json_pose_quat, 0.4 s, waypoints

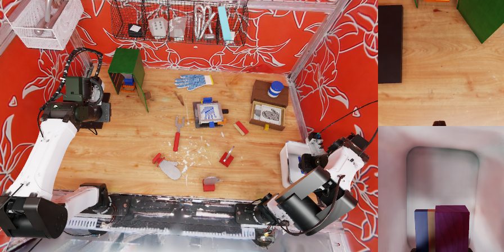R 176 -470 101, 24 -1 -97, -2 -100 1, 35. L 295 310 217, 58 1 -82, 2 -100 0, 0. Camera -118 -13 857, 50 1 -86, 6 -100 2
{"right": {"position": [0.176, -0.470, 0.101], "rotation": [0.006, 0.992, -0.012, 0.123], "gripper": 0.035}, "left": {"position": [0.295, 0.310, 0.217], "rotation": [0.002, -0.953, -0.009, -0.302], "gripper": 0.000}}

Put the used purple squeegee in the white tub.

{"right": {"position": [0.170, -0.481, 0.060], "rotation": [0.030, 0.989, -0.041, 0.142], "gripper": 0.029}, "left": {"position": [0.295, 0.310, 0.216], "rotation": [0.003, -0.953, -0.009, -0.302]}}
